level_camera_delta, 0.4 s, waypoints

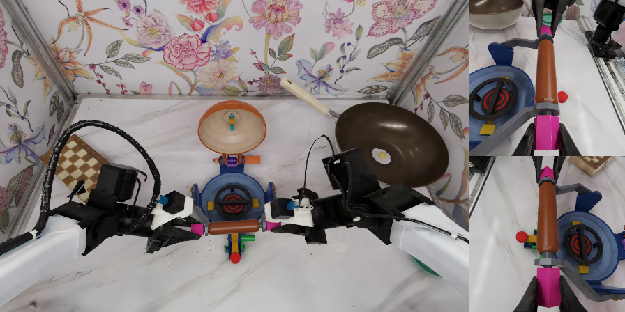R 97 556 222, -75 66 7, -6 -17 98, 22. L -77 572 213, 90 43 1, 4 -6 -100, 24. Camera 696, 1 81 58, 100 -1 0

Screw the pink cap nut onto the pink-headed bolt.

R504510501464503497496 L506497504556503501496
